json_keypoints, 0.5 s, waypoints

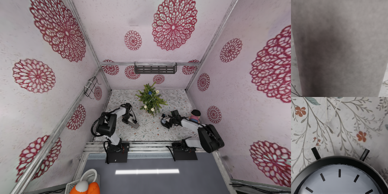R 229 -163 27, 26 49 -83, 88 -48 -1, 80. L 249 240 19, -3 -4 -100, -87 49 0, 56. Camera -132 61 892, 64 -1 -77, -1 -100 1
{"right": {"points": [197.7, -221.3, 127.1, 185.1, -138.7, 27.6, 272.4, -186.8, 26.6]}, "left": {"points": [252.4, 245.4, 138.8, 216.1, 258.9, 19.0, 282.3, 221.2, 18.9]}}

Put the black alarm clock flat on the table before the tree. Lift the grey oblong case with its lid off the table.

{"right": {"points": [188.2, -232.9, 147.2, 177.8, -152.4, 47.4, 259.1, -196.7, 46.2]}, "left": {"points": [252.4, 245.4, 138.8, 219.6, 256.9, 19.0, 278.7, 223.3, 18.9]}}
